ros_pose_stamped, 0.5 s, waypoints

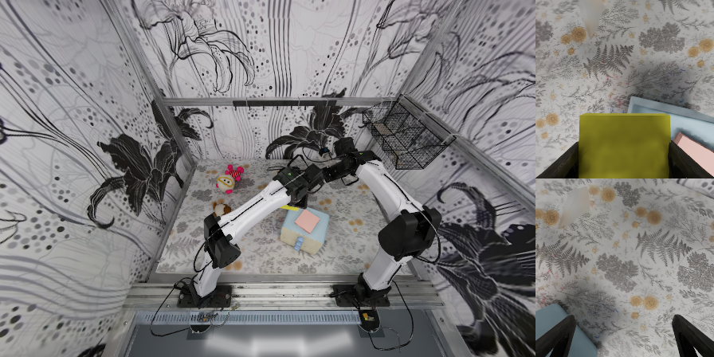R 439 -207 216, 44 19 -88, 39 -92 0, 91. L 305 -32 230, 42 -5 -91, -19 -98 -4, 75. Camera -55 59 799, 64 0 -77, -1 -100 0
right_pose: {position: {x: 0.4387, y: -0.2072, z: 0.2158}, orientation: {x: -0.950, y: -0.192, z: -0.241, w: 0.051}}
right_gripper: {position: 0.0908}
left_pose: {position: {x: 0.3045, y: -0.0324, z: 0.2297}, orientation: {x: 0.972, y: -0.099, z: 0.215, w: 0.001}}
left_gripper: {position: 0.0746}

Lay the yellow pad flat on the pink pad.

right_pose: {position: {x: 0.4389, y: -0.2072, z: 0.2160}, orientation: {x: -0.950, y: -0.192, z: -0.242, w: 0.051}}
right_gripper: {position: 0.0914}
left_pose: {position: {x: 0.2430, y: -0.0773, z: 0.2451}, orientation: {x: 0.957, y: -0.145, z: 0.248, w: 0.034}}
left_gripper: {position: 0.0618}
